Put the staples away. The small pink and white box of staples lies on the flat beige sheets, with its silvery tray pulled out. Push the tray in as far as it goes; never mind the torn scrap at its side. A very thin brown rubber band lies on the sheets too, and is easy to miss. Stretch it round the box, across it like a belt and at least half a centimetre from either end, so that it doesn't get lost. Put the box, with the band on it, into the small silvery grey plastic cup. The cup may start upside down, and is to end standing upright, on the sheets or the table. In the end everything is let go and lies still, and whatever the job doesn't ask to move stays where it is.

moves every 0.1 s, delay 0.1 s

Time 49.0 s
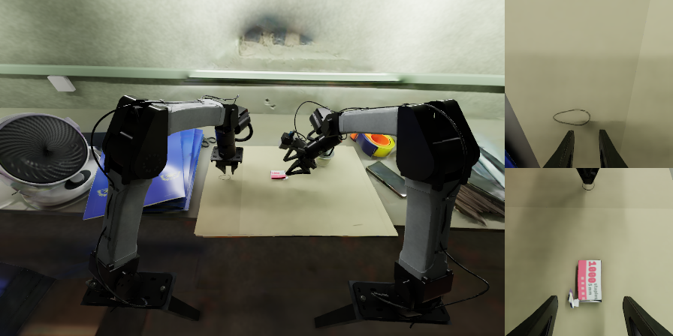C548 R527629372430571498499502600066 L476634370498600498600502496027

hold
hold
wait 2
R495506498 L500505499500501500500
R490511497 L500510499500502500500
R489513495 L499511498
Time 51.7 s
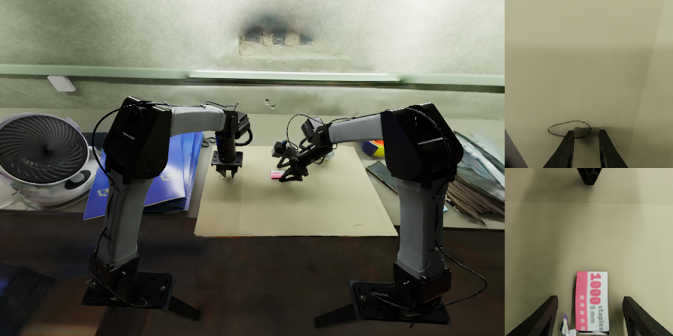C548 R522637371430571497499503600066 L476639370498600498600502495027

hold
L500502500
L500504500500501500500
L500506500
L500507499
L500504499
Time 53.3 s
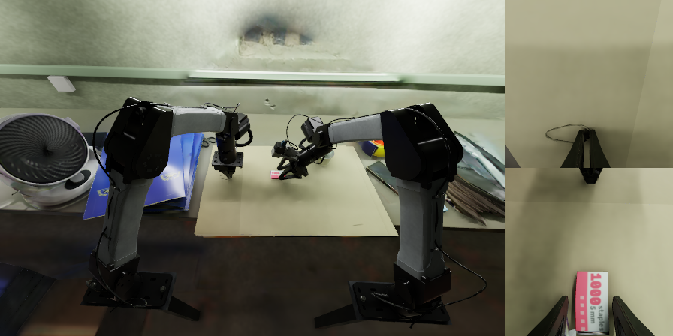C548 R522637371430571497499503600039 L477640370500600498600500494006

R500499500500500500490 L498504498
R500499500500500500491 L498504498
R500499501500500500491 L499504498
L499504498
L498504498
L498504498
L498504498
L499504498
L498504498
L498504498
L499504498
L499504498
L498504498
L498504498
L498504498
L499504498
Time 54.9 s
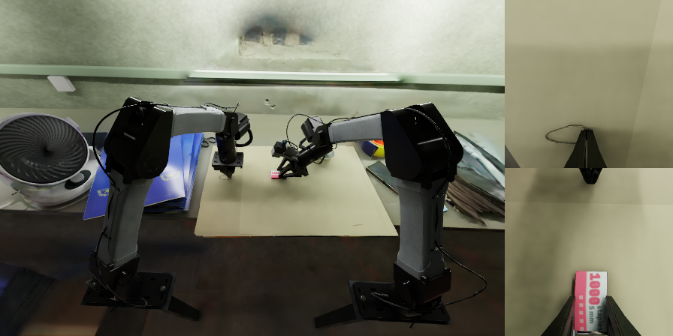C548 R522637371430571497499503600031 L477640370500600498600500494004

L499504498
L498504498
R500486499 L498490498
R499472499 L499476498
R492462497501496506490 L501470498500505496497
R484455496502492512490 L508464506503509490497
R476450491502488519490 L510463506504514485497
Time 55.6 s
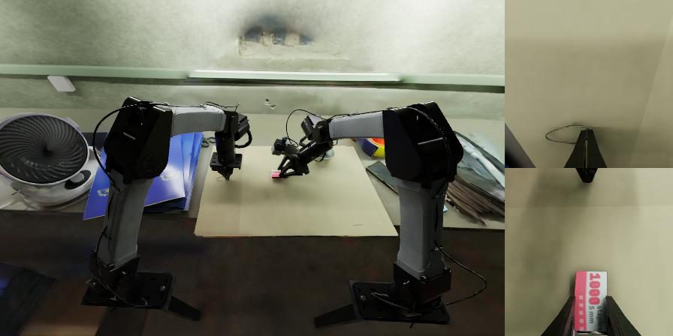C548 R522634370430571493498508600031 L475639367497600493600502492004

R470449487502485524490 L511459505504517481497
R467452483501483526490 L511456503505519478497
R467456482500483527490 L511457498504521478497
R467462481498483527490 L511461496503522478497
R469466480497483527490 L512463496502522478497
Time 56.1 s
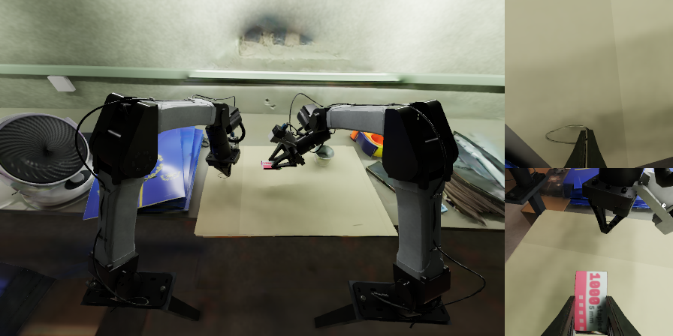C548 R511616365417550477477506597031 L477632367516598489594482470004

R478476487499488520490 L511464495502522478497
R487483494502493515490 L511462495503522478497
R495489498502497509490 L512460496504522477497
R497493498500498506490 L513458497505522476497
R498495498499499505490 L514456499506522475497
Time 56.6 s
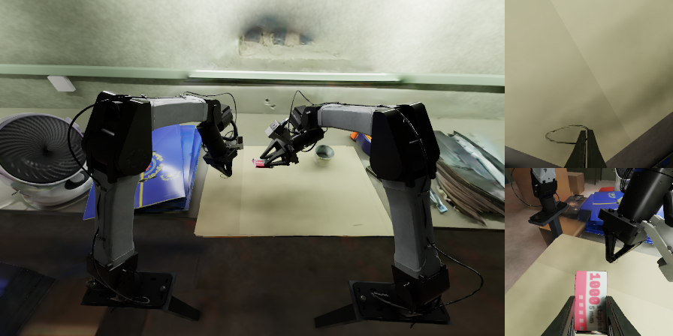C548 R506611362413538468467503594031 L478629362531592476577461450004

R498496499499499504490 L515454501507521474497
R499498499499499503490 L515456502511519473497
L514459502514517473497
L513460499515516473497
L511458496515515473497
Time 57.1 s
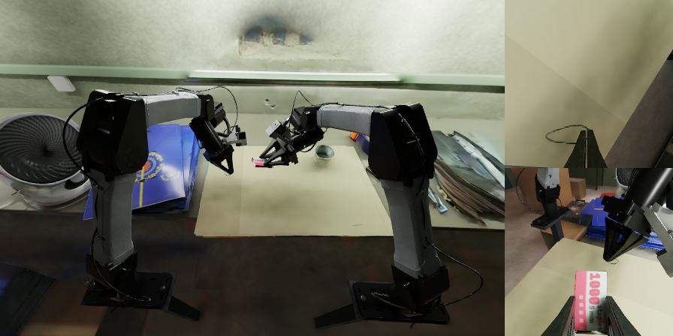C548 R505611362412534467465502594031 L481623361548583471552446434004

L511457496515514472497
L511458495515514472497
L510458495515514472497
L510458495515514472497
L510457495516514471497
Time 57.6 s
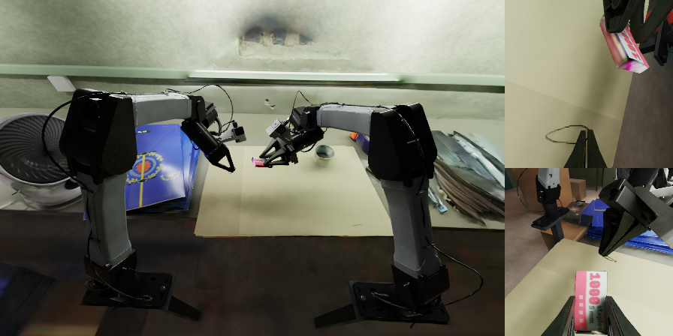C548 R505610361412534467465502594031 L483617359564570469525443422004

L510457495517513471497
L510456494517513471497
L510456494517513471497
L512459497517513471497
L514463498517512471497
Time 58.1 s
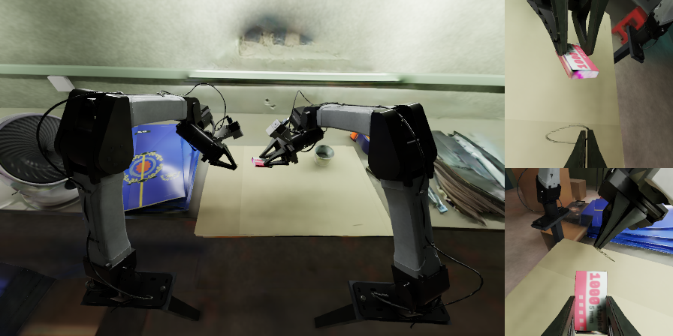C548 R505610361412534467465502594031 L485611356576556466499449414004

L517472504516509475497
L517479507513505479497
L516484507509503484497
L514485505506502487497
L514487503504502489497
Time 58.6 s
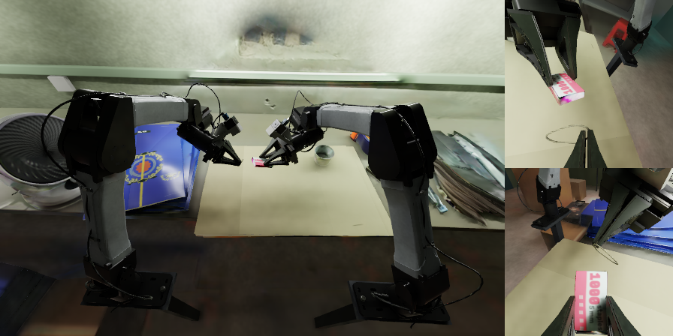C548 R505610361412534467465502594031 L489608358584543466482464408004

L514489502504502489497
L513489501504502490497
L511489500502502491497
L509488499501501492497
L507488499501501493497
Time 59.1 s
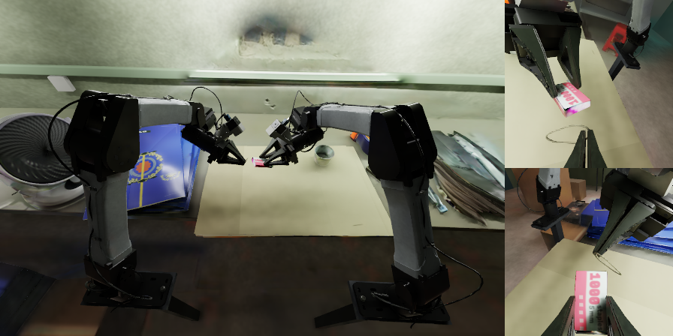C548 R505610361412534467465502594031 L493609359586539467478470407004

L506487498500501494497
L505486498500501495497
L505487498500501495497
L505487499501501495497
L505488499501501496497
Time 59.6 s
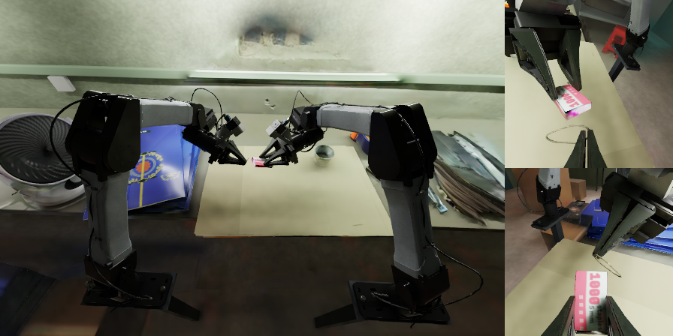C548 R505610361412534467465502594031 L493608359587537467477471407004

L503490500501500497497
L502491501
L501493502
L500494502
L500494502
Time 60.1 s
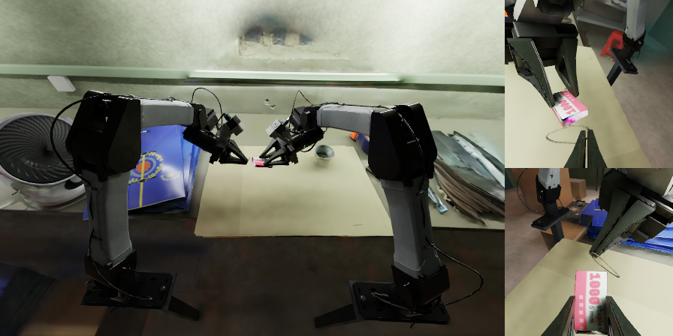C548 R505610362412534467465502594031 L494607358588534466475471408004

L500495502
L500496501
L500496501
L499496500
L500496500
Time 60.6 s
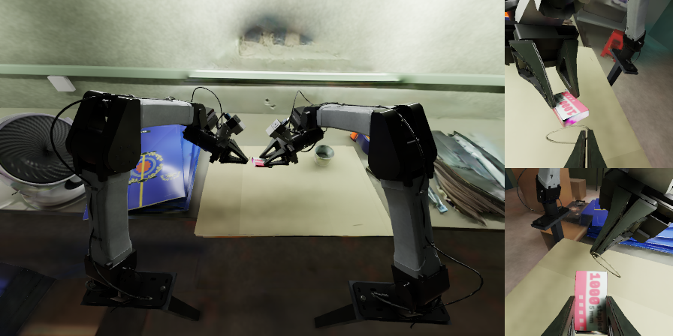C548 R505610362412534467465502594031 L494606359588534466475471407004

L500497500
hold
hold
hold
hold
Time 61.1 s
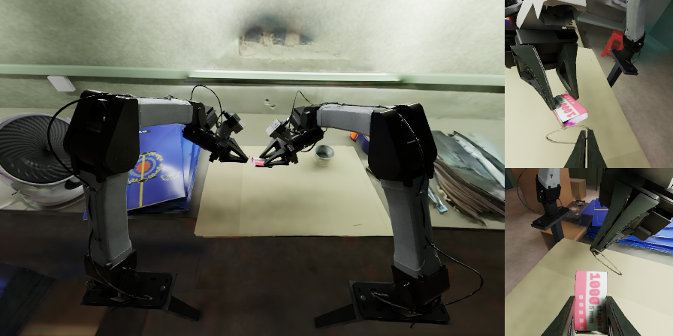C548 R505610362412534467465502594031 L494605359588534467476472407004

L501502500506503499497
L503503500511505498497
L505505501513506497497
L506507501511506498497
L504508501507504499497
L503509502504502500497
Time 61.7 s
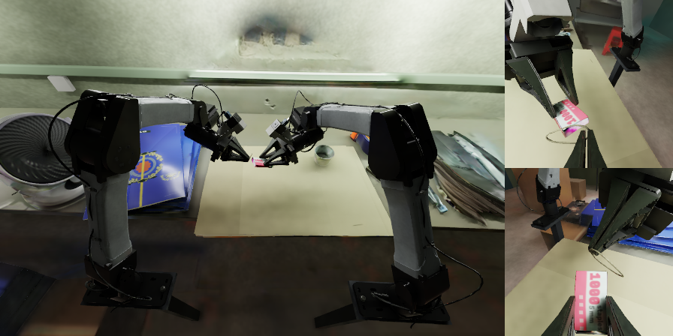C548 R505610362412534467465502594031 L496604359588534466470483406004

L501511501
L500511500
L500512500
L500512500
L500511500
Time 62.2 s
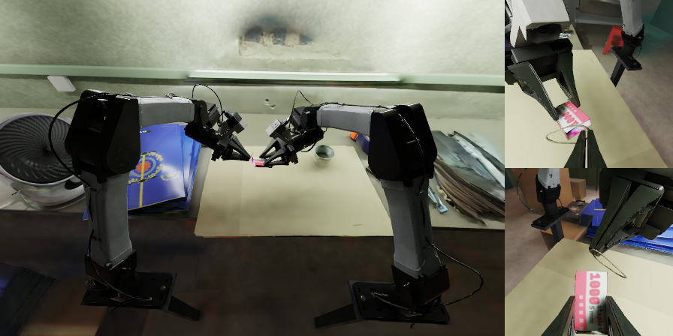C548 R505610362412534467465502594031 L496604359588535467470485406004

L500510499
L500510499
L500508499
L500505499
L499503499
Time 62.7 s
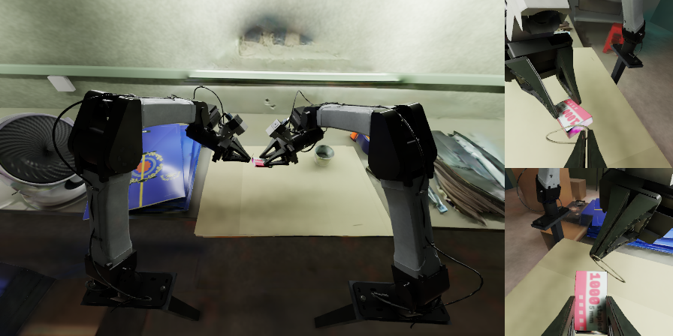C548 R505610362412534467465502594031 L496606359587536466469485406004

L499502499
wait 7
L502501501
L503502501
L505503501
L506503502
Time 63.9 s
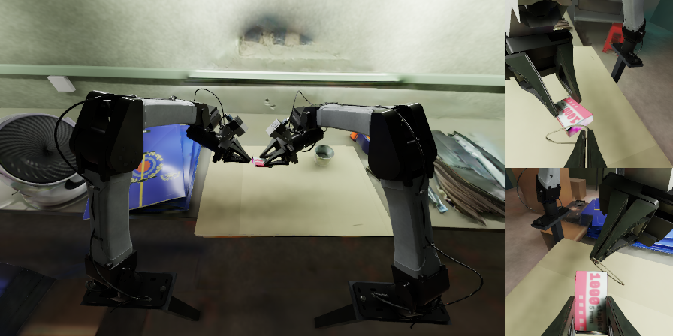C548 R505610362412534467465502594031 L496607359587536466469486406004

L505501499
L504500498
L503499496
L504497494
L504495492
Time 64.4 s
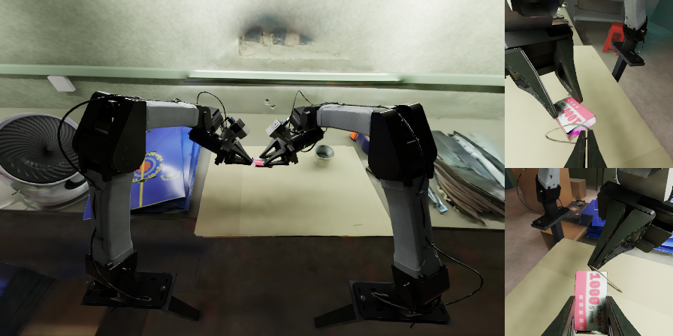C548 R505611362412535467465502594031 L498610359587536466469485406004

L504492491499499501497
R499497500 L505489490500497501497
R499495500 L507486488501494501497
R499495500 L507486486500492502497
R499494500 L506487484497490504497
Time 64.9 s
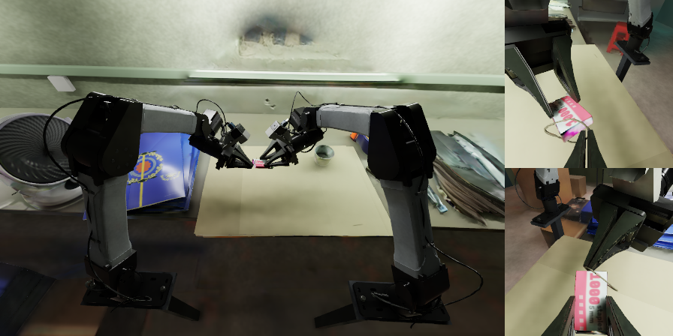C548 R506612361413536467465503594031 L498611358589536471473489404004

R499495500 L505489487495492505497
R499495500 L505491487493491505497
R499496500 L507492487496491503497
R499497500 L506493486496492503497
R499497500 L505493488494495503497
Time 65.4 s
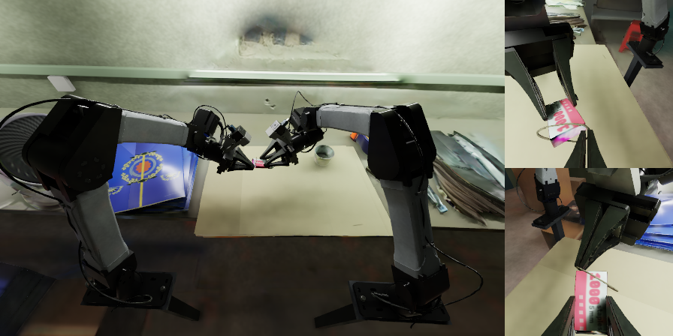C548 R506611361413535466465504594031 L499610355591538482485491402004

R500497500 L505493490495498502497
R500497500 L505493492497500501497
R500497500 L504492492
R499497500 L504492492
R499498500 L504493493
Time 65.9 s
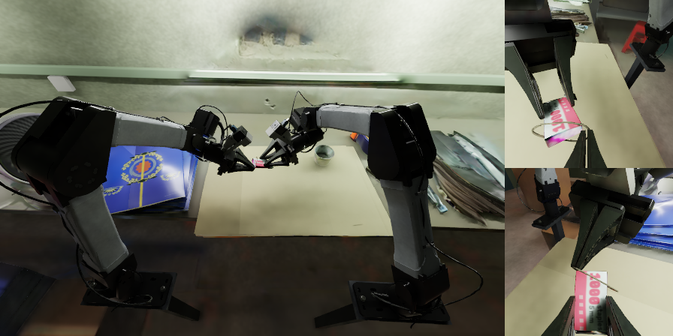C548 R506611361412534466465504594031 L500610354590540484489487402004

L503494494
L502496495
L501497496
L501497497
L501497498
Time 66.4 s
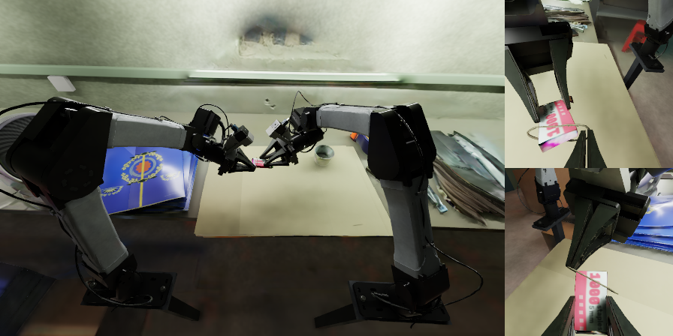C548 R505611361412534466465504594031 L500609353590541484489486402004

L501497498
L501497498
L501497499
L501498499
hold
hold
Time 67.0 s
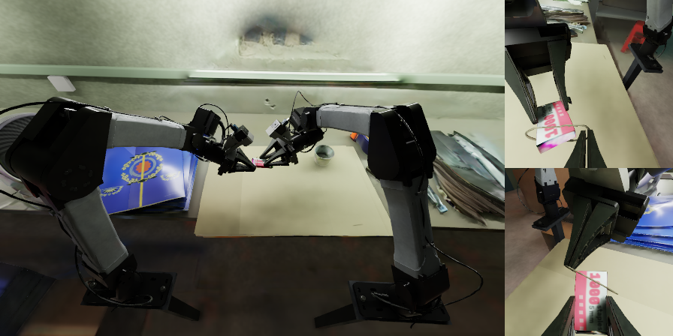C548 R505611361412534466465504594031 L500609353590541484488486402004

hold
hold
L503500500500494500497
L506500501501488501497
L506503499500483503497
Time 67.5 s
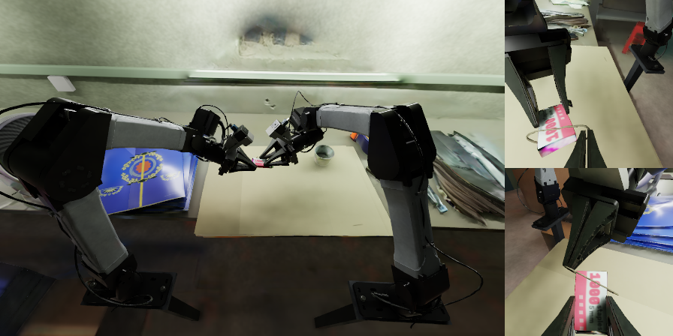C548 R505611361412534466465503594031 L501608353592538488491491401004

L506507501500479505497
L504507503498483505497
L504507505499482505497
L504507508502480504497
L502506507502483503497
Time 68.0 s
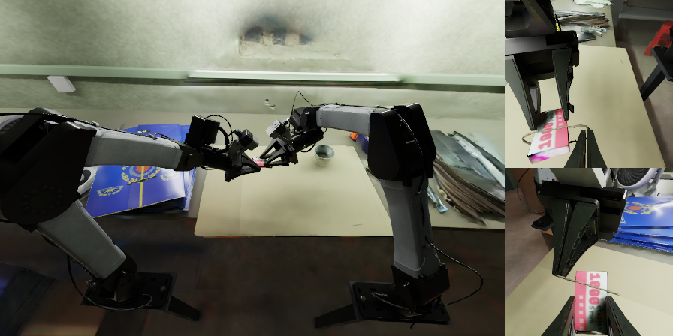C548 R505611361412534466465503594031 L504609352591541508511497401004

L501507509502481503497
L502507510504479503497
L500506509503482503497
L497504510501487502497
L496502510500492501497
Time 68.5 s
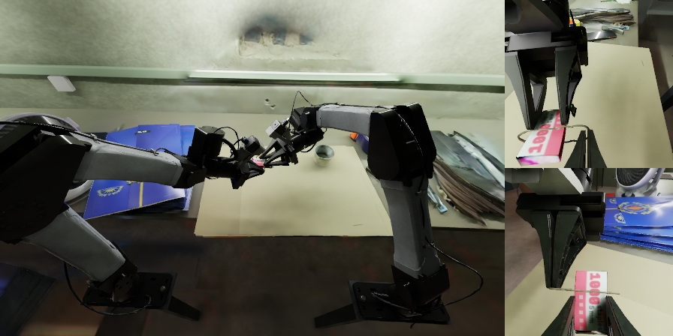C548 R505611361412534466465503594031 L506611352586544525527502404004

L496500509501494500497
L496500508501495500497
L496500507501495500497
L496501506501496501497
L497500505501497501497
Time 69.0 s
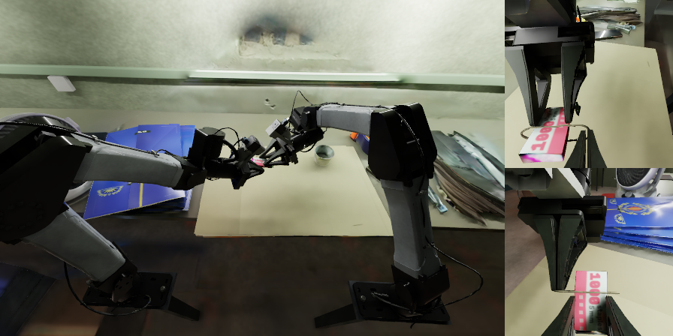C548 R505610361412534466465503594031 L506611353586543528530502405004

L498499504
L498499503
L498499503
L499499502
L499498502
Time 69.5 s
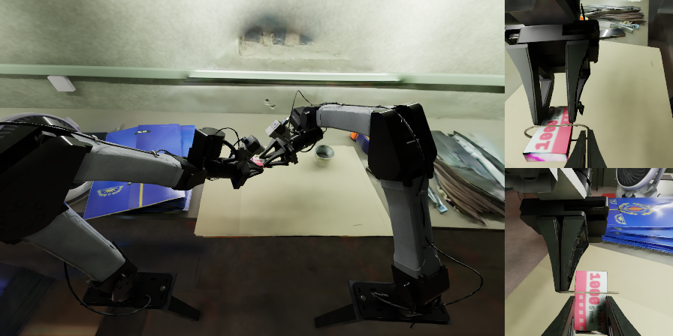C548 R505610361412534466465503594031 L506611354585544530532502405004

L499498502
L499499502
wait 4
L498499504501498500497
L497498506502495500497
L498498506503494500514
L498499504503493500506
L498500503505487501500
L497499505507481502500
L496501503508478503500
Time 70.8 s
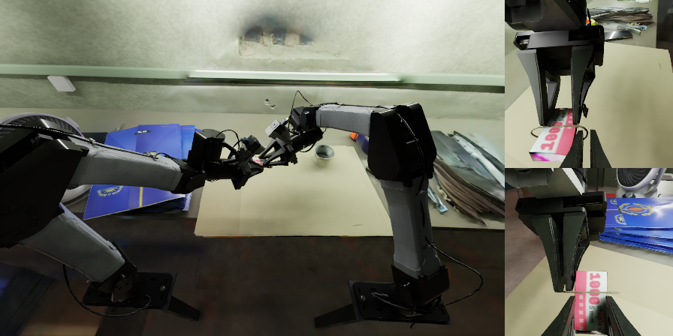C548 R505610361412534466465502594031 L506610354581542540540508409009

L495502504508476503500
L493502505506480502500
L491501504504484502500
L489499502502491501500
L489496499500496500500
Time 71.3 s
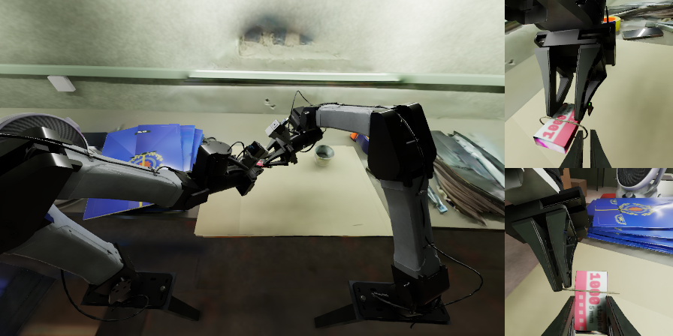C548 R505610361412534466465502594031 L505610354571541557556517419009

L486496496499499499500
L484496496498501499500
L487498498
L488499500
L489500500499500501500
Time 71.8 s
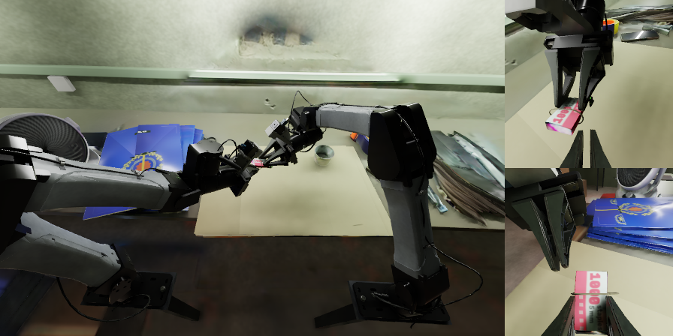C548 R505610361412534466465502594031 L501607351573540556555515418009

L487501500
L487499501500500500500
L488500501
L488501501499500501500
L490502501
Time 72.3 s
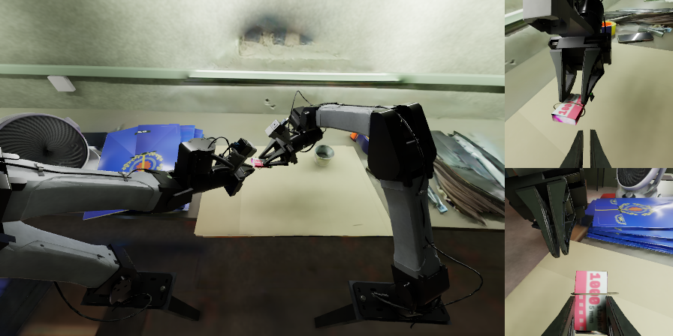C548 R505610361412534466465502594031 L498605350574540554553513416009

L492502502
L494503503
L494505504
L494505504
L494505505
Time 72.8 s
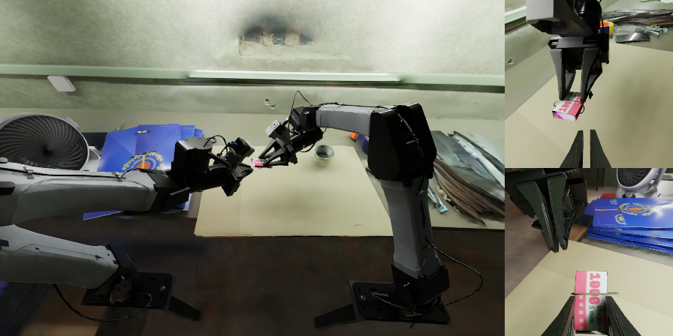C548 R505610361412534466465502594031 L497604349575540552552512416009

L494505505
L496504504
L497503503
L498502503
L499502502
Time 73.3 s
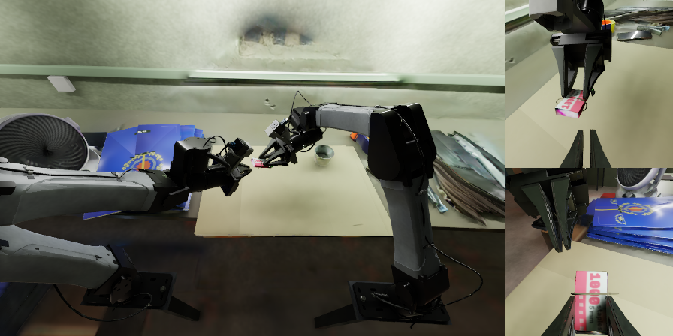C548 R505610361412534466465502594031 L496605349574541553553513416009

L499502502
L499502502
hold
R511500505502502492490 L488496501497495502510
R522501510504504485490 L476491502493490503509
R530499517508505480490 L469479504492486502516
R534494525513506478490 L469465507494484498512
